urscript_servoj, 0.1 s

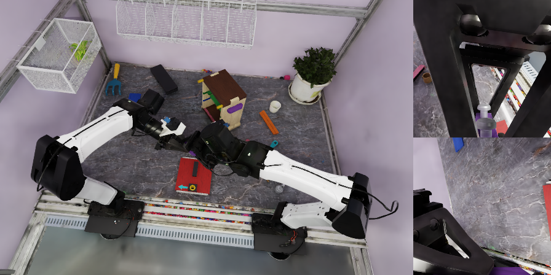R joints 65 73 61 -28 2 84, 172 37 230, 37 68 -63, -19 -61 -77, 67. L joints -24 81 60 -55 68 75, 178 54 224, -30 -89 -35, -95 32 0, 14. Camera -160 -30 888, 50 3 -87, 10 -100 2
servoj([1.1342, 1.2714, 1.0660, -0.4877, 0.0367, 1.4701]) # right
rq_move(64) # right
servoj([-0.4146, 1.4126, 1.0554, -0.9637, 1.1877, 1.3077]) # left
rq_move(215) # left

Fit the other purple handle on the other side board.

rq_move(163) # right
rq_move(255) # left
